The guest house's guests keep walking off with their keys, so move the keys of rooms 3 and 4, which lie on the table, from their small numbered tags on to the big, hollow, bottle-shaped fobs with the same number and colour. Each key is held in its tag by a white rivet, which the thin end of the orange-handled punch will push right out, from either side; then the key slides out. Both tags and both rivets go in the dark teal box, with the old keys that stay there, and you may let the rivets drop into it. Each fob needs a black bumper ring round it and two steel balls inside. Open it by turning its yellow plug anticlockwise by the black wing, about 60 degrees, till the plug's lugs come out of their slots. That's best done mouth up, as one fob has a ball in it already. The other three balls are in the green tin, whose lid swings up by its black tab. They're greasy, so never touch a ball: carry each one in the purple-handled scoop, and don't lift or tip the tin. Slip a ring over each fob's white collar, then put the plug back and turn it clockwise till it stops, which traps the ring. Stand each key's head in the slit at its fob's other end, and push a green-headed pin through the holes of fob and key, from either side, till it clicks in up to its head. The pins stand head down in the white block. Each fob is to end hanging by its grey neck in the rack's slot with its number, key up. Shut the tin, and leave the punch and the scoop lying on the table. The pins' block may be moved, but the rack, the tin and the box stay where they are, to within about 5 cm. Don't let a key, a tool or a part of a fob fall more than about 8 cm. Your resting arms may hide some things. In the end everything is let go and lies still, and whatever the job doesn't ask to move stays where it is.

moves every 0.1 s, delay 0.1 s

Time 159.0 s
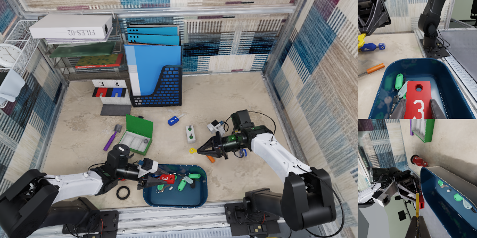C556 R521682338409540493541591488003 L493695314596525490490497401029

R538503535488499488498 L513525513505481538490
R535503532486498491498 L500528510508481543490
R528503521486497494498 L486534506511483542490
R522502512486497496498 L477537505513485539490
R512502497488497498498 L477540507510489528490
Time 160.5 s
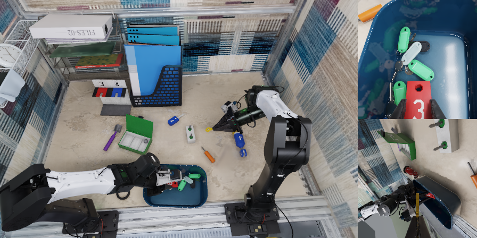C556 R536682359414550487552582475003 L494713315564576513510509401029

L500498501
L501498500
L501498500
L501498500
L500498500
L501498500
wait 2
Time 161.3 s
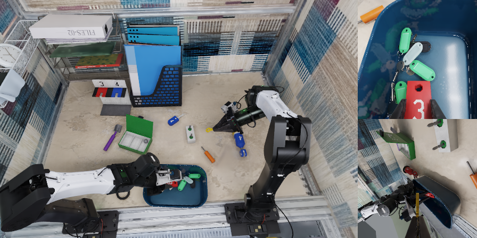C556 R536682359415550487552582475003 L494713315564575514510510401029

hold
L500500500500500500516
L500500500500500500516
L500500500500500500515
hold
hold
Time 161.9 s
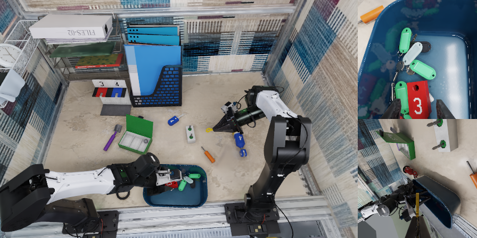C556 R536682359415550486552581474003 L494713315564575514510510401044

hold
L500486500
L500473500
L485458505498497508500
L470452510495493517500
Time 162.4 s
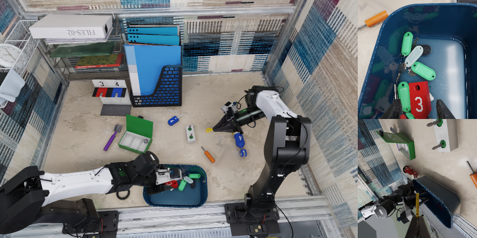C556 R536682359415550486552581474003 L494710315565575514510510401044

L444461514488490530500
L422477515482488540500
L407500510474489547500
L401516503468492549500
L401534497462494545500
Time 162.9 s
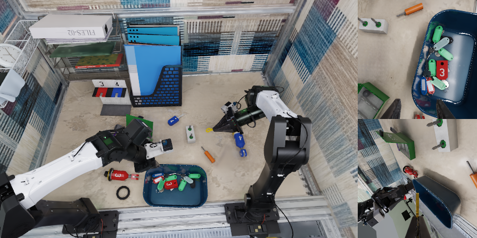C556 R536682359415550486552581474003 L478687329542590515525505403044

L403540495460496540500
L413544493459498530500
L424542494459499521500
L442533493465501513500
L456523492470502507500
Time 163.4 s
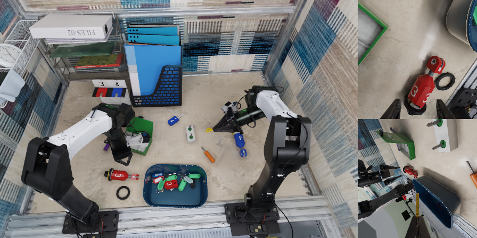C556 R536682359415550486552581474003 L448703334507597478541477412044

L474509489480504503500
L486499486486504502500
L493494483489504502500
L495493483490503502500
L495494483490502502500
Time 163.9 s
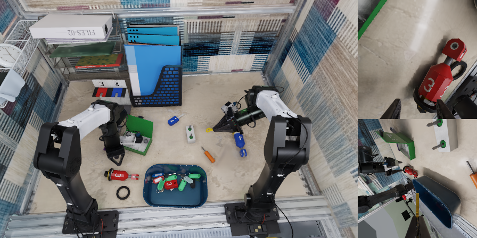C556 R536682359415550486552581474003 L438710336504592461542463417044

L495495484490502502500
L495495485491501502500
L496497488493501502500
L497497491495500502500
L498498494497500501500
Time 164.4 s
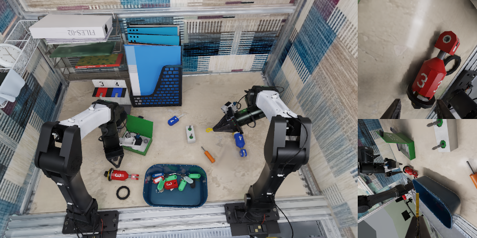C556 R536682359415550486552581474003 L437709333502589455541459419044

L499500497
hold
hold
hold
L503500497501507499507
L505500494501515498507
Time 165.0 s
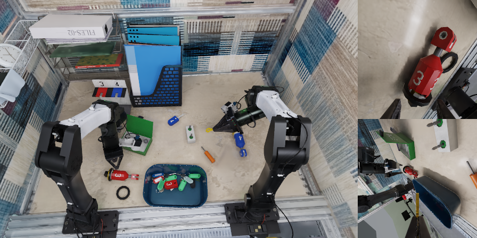C556 R536682359415550486552581474003 L436708332501588453541457420046

L507499490501526496500
L510499486501534495500
L508498485501534495500
L505497487502530495500
L501496493502519496500
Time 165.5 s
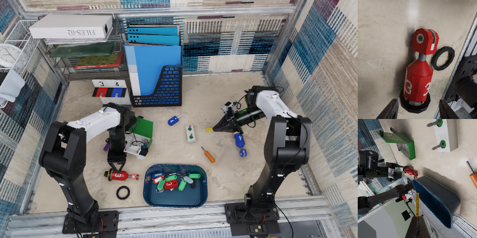C556 R536682359415550486552581474003 L440709328489588454512455411051

L499496497503511497500
L499497499502505498500
L499497499502503499500
L500497498502502499500
L500497498502502499500
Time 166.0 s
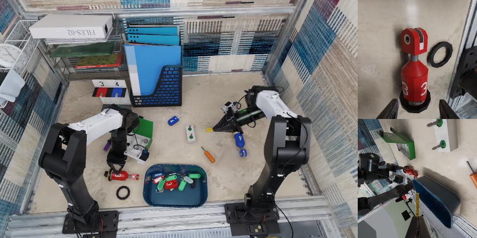C556 R536682359415550486552581474003 L440709327486588455500455411051

L500497498
L501498499
hold
hold
hold
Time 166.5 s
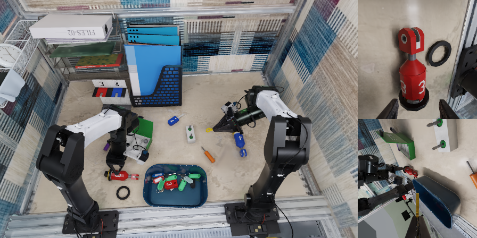C556 R536682359415550486552581474003 L440708327486589457498456410051

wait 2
L500508499
L499515498
L499521496
L500523498
L501524499
L502525500
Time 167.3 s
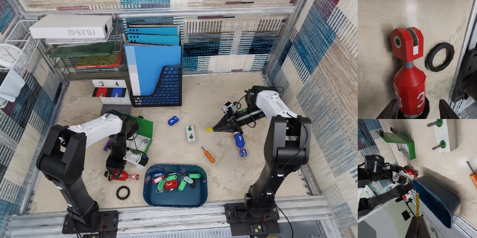C556 R536682359415550486552581474003 L439713324485589456498455411051

L502519502
L502513503
L502508503
L501506502
L501506500
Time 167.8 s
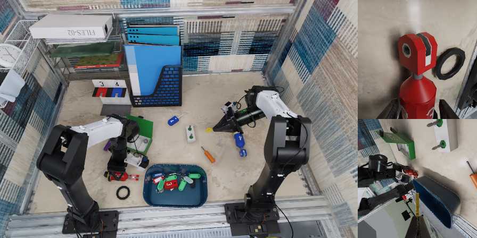C556 R536682359415550487552581474003 L440717324486590459497458409051

L500505500
L500503500
hold
hold
hold
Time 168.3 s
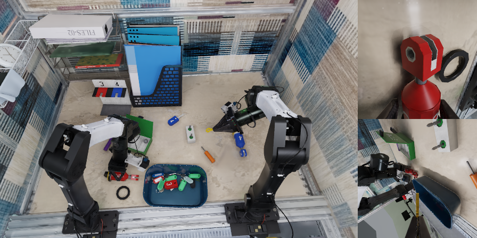C556 R536682359415550487552581474003 L440719324486589458498457410051

L500500499500499500460
L500500499500500500460
L500500500501500500460
L500500500501500500460
L500500500501500500460
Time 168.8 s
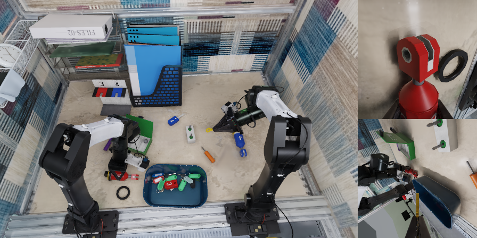C556 R536682359415550487552581474003 L440719324486589457498457410041

L500487500
L500473500
L501449501504500498490
L501426501507500497490
L513425509519500494490
L524434514526501493490
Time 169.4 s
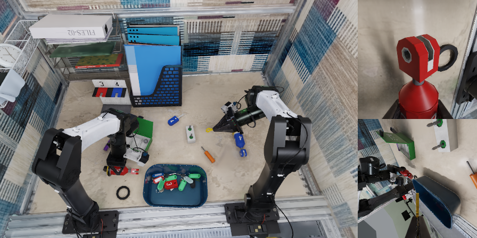C556 R536682359415550487552581474003 L441707328489593465497465406041

L537457523532501492490
L545473535536499491490
L551485547541496487490
L557488557545494482490
L560487561546493477490
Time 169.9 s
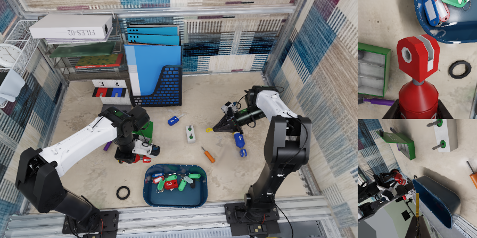C556 R536682359415550487552581474003 L456695336497600504490504401041

L563483565546492474490
L567478569546491469490
L570472572547491465490
L572467572546492460490
L575463572546492457490
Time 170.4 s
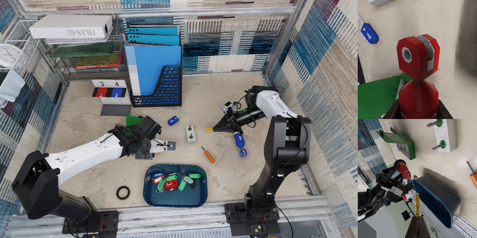C556 R536682359415550487552581474003 L475701351517588545500546411041

R492503506503497503498 L572473568542493457490
R484506512506494505498 L568481563539494457490
R474511519509490508498 L551486550532495464490
R466514525512488509498 L537485539526496471490
R468513523511491508498 L527470530522496476490
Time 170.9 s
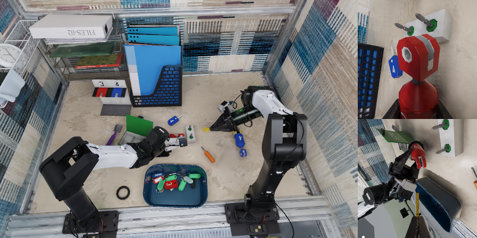C556 R532684362414548483550584480003 L491713367535562570520568429041

R473511518509495506498 L521461522517498481490
R483505513506498504498 L516462516513498485490
R490504510503500503498 L514464514511499487490
R494503506 L512468512510499488490
R495503504 L512469512509499489490
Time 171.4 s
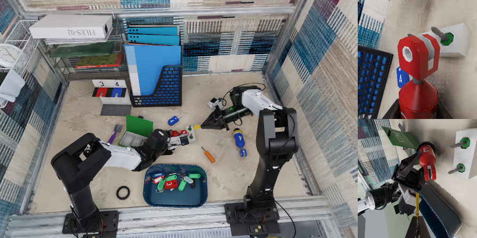C556 R525687366412545482547588491003 L494711370540552575528572436041

R495503502 L510471511509499490490
R496503502 L509475509507499492490
R496504501 L507479508506499493490
R497503501 L506483506505499495490
L504487505504499496490
